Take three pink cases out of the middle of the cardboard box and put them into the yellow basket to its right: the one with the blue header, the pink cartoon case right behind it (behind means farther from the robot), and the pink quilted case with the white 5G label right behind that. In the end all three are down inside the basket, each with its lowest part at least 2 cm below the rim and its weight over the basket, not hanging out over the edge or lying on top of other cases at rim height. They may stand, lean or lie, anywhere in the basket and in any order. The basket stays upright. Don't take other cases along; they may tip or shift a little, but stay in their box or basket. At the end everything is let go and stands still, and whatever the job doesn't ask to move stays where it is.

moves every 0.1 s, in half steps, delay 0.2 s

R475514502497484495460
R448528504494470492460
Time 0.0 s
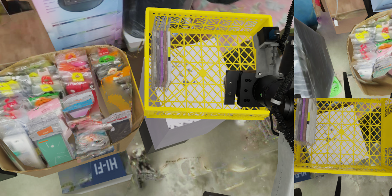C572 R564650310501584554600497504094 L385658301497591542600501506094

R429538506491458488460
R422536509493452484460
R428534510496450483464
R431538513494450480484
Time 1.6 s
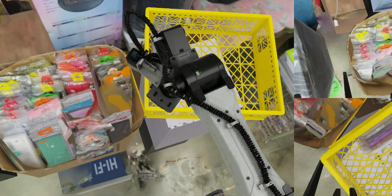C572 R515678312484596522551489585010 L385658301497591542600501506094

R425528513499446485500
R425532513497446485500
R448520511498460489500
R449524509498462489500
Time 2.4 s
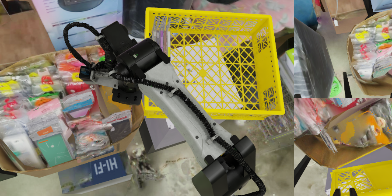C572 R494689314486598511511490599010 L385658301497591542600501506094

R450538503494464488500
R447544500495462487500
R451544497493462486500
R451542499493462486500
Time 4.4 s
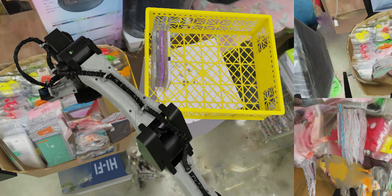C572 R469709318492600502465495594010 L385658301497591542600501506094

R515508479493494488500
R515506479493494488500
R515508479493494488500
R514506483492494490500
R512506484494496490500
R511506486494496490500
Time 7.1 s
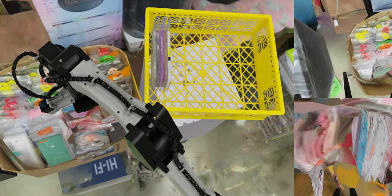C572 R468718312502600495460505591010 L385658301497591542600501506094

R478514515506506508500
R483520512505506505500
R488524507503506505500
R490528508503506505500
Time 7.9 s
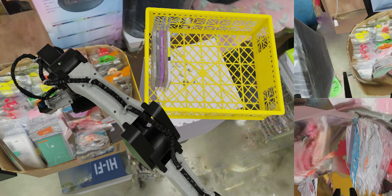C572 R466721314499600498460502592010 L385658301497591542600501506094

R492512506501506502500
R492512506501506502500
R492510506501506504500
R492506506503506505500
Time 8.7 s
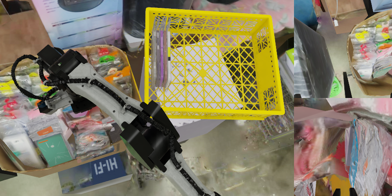C572 R466723314499600498460502592010 L385658301497591542600501506094

R493504504501506502500
R493504504501506502500
R493502504501506504500
R493502504501504504500
R493502504503504505500
R494502507503504503500
R494502507503506503500
R493502504503506505500
R493502504501504504500
R493502504501504504500
R493502504503504505500
R494502507503504503500
R494502507503504503500
R493500504503504505500
R493500504501504504500
R493508504501504504500
R492512506501504504500
R494518507503504503500
R494520507503504503500
R495526505501504502500
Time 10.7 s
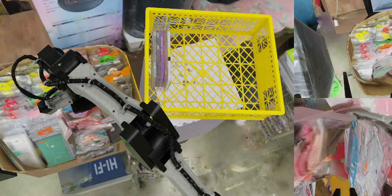C572 R466723314499600498460502592010 L385658301497591542600501506094

R492524506501504504500
R492526506501506504500
R495530505501504502500
R495532505
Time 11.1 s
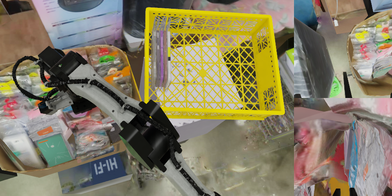C572 R466725314499600498460501592010 L385658301497591542600501506094

R494532507501504502500
R492528506501506502500
R493528504501504504500
R495530505501504504500
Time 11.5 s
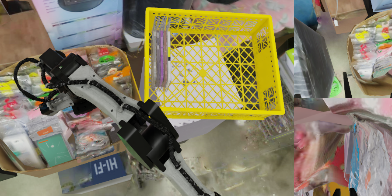C572 R466728314499600498460502592010 L385658301497591542600501506094

R495536505501504502500
R500500500500500500500
R500500500
hold
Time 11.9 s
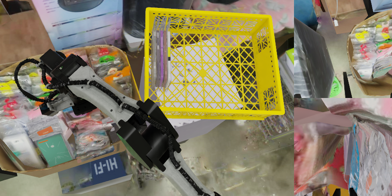C572 R466729314499600498460502592010 L385658301497591542600501506094

hold
R498500500
R498496500
R500496500500500500516
R500498500500500500516
R497498503500500502509
R494498509
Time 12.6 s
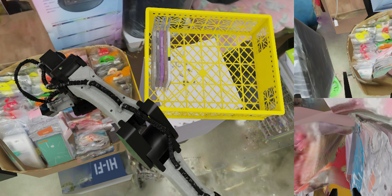C572 R466729313501600497460503591025 L385658301497591542600501506094

R494498509
R494498509
R496504509
R496510509
R496516509
R496520509
R496522509
R496528509
R496532509
R496534507
R498532508
R499532506
R499532506
R499532506
R499532506
R499532506
R499532506
R499532506
R501528504502502500482
R501524502502502500482
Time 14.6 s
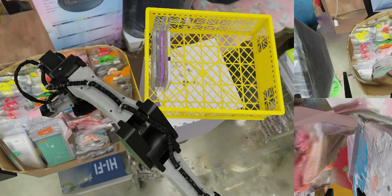C572 R466729313500600497460503591025 L385658301497591542600501506094

R502524499500502502491
R506522491
R506520491
R506516491
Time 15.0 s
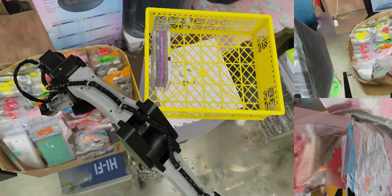C572 R465729314499600499460500592006 L385658301497591542600501506094

R506502491
R506488491
R506478491
R506470491
R504466493
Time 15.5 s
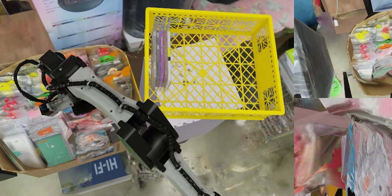C572 R465729314499600500460500591006 L385658301497591542600501506094

R501466496
R495470503500502502508
R497478505500502502508
R497482503500502502505
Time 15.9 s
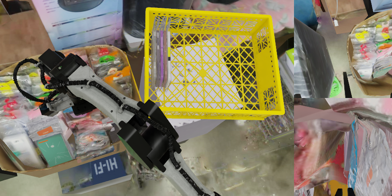C572 R466726314501600498460502591009 L385658301497591542600501506094

R500494500
hold
hold
hold
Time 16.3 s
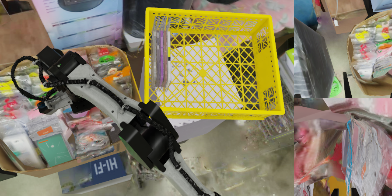C572 R466724314500600499460501591013 L385658301497591542600501506094

hold
hold
hold
hold
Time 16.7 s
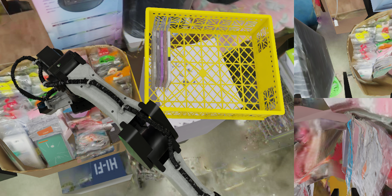C572 R465724314500600499460501591013 L385658301497591542600501506094

hold
R500506500
R500512502
R500514502
R498520500
R498524500
R498526501
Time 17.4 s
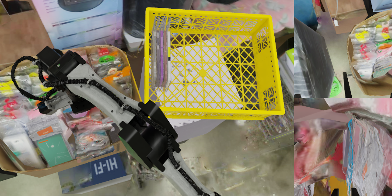C572 R466725314501600498460502591013 L385658301497591542600501506094

R498530501
R498534500
R498536500
R498532500
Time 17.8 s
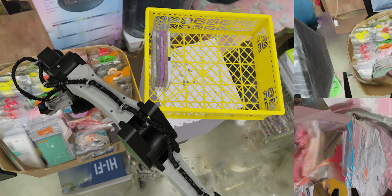C572 R466727314501600498460502591013 L385658301497591542600501506094

R498530501
R498530501
R498532501
R498530501
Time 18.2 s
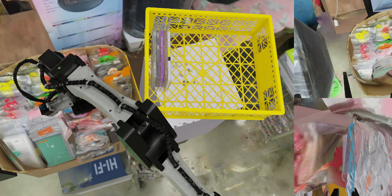C572 R466729314501600498460502591013 L385658301497591542600501506094

R498526500
R498520500
R498516500
R498514500
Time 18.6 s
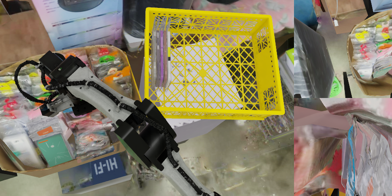C572 R466731314501600498460502591013 L385658301497591542600501506094

R498516500
R498514500
R500514500
R500514500
R500514500
R498514500
R498514500
R500516500
R500514500
R498514500
R499514498
R498514500
R500514500
R500514500
R500514500
R498514500
R498514500
R499512498
R500512498
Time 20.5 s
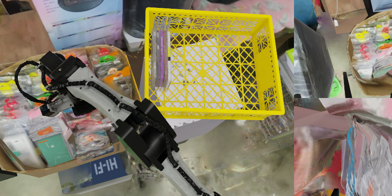C572 R466732314501600498460502591013 L385658301497591542600501506094

R500512500
R498510500
R498508500
R498508500
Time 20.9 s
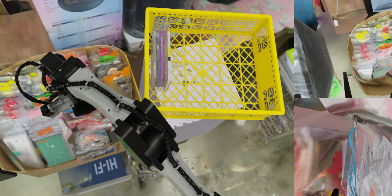C572 R466732314501600498460502591013 L385658301497591542600501506094

R498508500500500502486
R498508500500500502486
R498508500
R498508500
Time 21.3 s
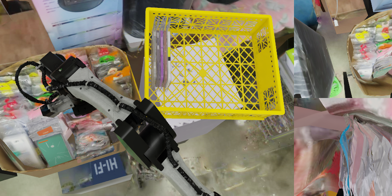C572 R466732314501600498460502591003 L385658301497591542600501506094

R498508500
R498508500
R499470496501502504499
R500432490
R504396484503504505499
R506362481504506507499
R512324474510506509499
R505338481512504511499
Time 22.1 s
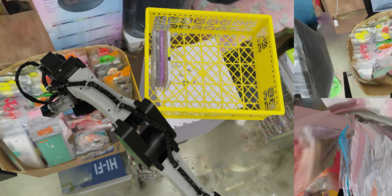C572 R467730313502600497461504592001 L385658301497591542600501506094

R506330473518502512499
R511332461524502514499
R514366466519502508499
R522354460524502510499
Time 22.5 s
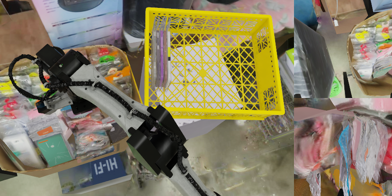C572 R466712311496600502462497592001 L385658301497591542600501506094

R529352455531502509499
R534340444536502512499
R528366457532502512499
R539364464536506512499
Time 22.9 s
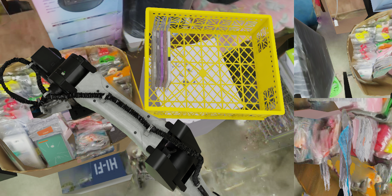C572 R468695304491599511461486591001 L385658301497591542600501506094

R556370472537512509499
R584368476541518508499
R599356480545520510499
R585386489535518508499
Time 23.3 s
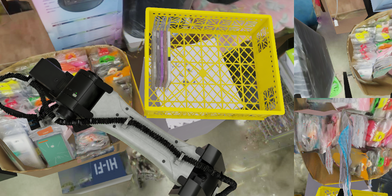C572 R472680298486596525463472589001 L385658301497591542600501506094

R597394498536520506499
R608406503534522504499
R618414503533524501499
R618406505534522504499
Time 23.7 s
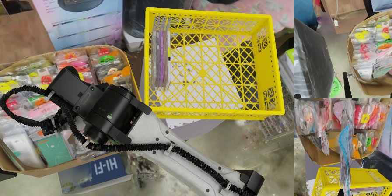C572 R482668296485592537469460586001 L385658301497591542600501506094

R617410509532524505499
R590434509526518502499
R589442506525516500499
R595444508525516500499
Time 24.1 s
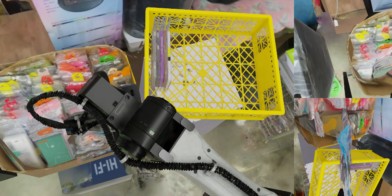C572 R497658296487587548477450584001 L385658301497591542600501506094

R609438507527518500499
R591438505525514500499
R592442503525512500499
R596450504523512497499
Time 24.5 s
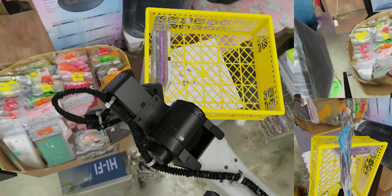C572 R507655297490585552483447583001 L385658301497591542600501506094

R612452505525514498499
R586450501525510500499
R583454503525508500499
R585462507525508500499
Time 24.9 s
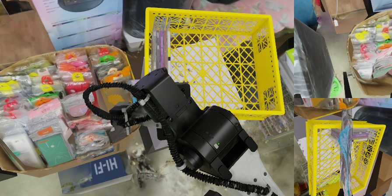C572 R519652298494582557488443581001 L385658301497591542600501506094

R602470511525512500499
R568464506524506503499
R558470505525502506499
R557484509525500508499
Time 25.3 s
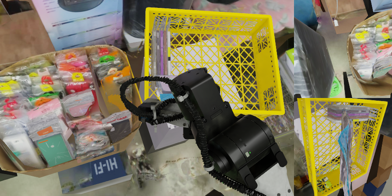C572 R536652299503580560493440580001 L385658301497591542600501506094

R573498511523504507499
R565506513523502505499
R545514517525496508499
R533520518523494505499
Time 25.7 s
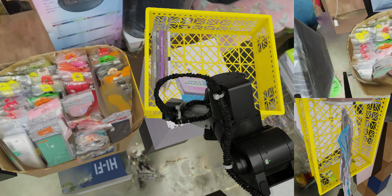C572 R547657299505580560499440580001 L385658301497591542600501506094

R522526520523494507499
R513526524523492505499
R505512522523492505499
R499506522524494503499
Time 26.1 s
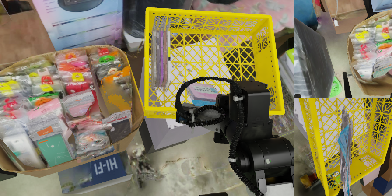C572 R553670299504581558501442581001 L385658301497591542600501506094

R495496521524494503499
R495498519524496503499
R498484518522498503499
R500480516522498503499
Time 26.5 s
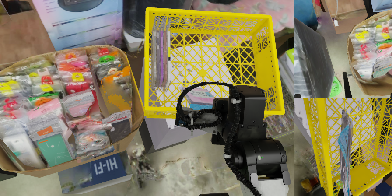C572 R553678300501582557501443582001 L385658301497591542600501506094

R500476516522498501499
R501482515520498501499
R501480513520498501499
R501478515520500501499
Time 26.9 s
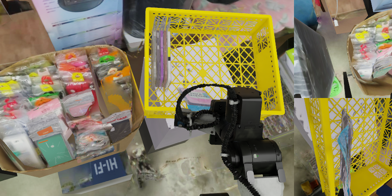C572 R552682300500582557501443582001 L385658301497591542600501506094

R501476515522500501499
R501476515520500501499
R501474515520500501499
R501466515520500501499
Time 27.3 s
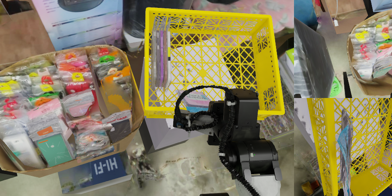C572 R552685300499582557501443582001 L385658301497591542600501506094

R501464515520500501499
R501464513520500501499
R501464513520500501499
R502464511520500501499
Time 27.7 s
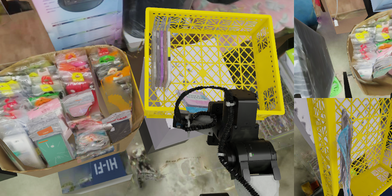C572 R552686301499582557501443582001 L385658301497591542600501506094

R502464511520500501499
R502462511520500501499
R502462511520500501499
R502462511520500501499
R502462511520500501499
R502462511518500500499
R502464511518500500499
R502468511516500500499
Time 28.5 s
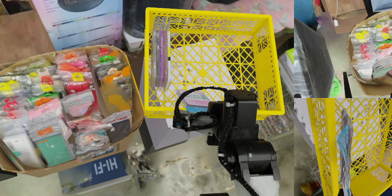C572 R552685301499581558501442581001 L385658301497591542600501506094

R502472511514500501499
R502472511514500501499
R502472509514500501499
R502474509515500499499
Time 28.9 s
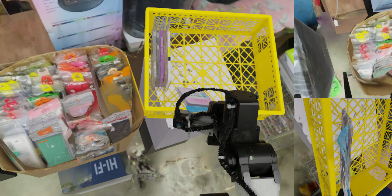C572 R552685301499581559501441581001 L385658301497591542600501506094

R502474509513500499499
R502474509513500499499
R502476509513500499499
R502474509513500499499
R502476509513500499499
R502474509513500499499
R502476509513500499499
R502476509513500499499
R501486504513500499499
R501494502513500499499
R502500500513500499499
R501490504513500499499
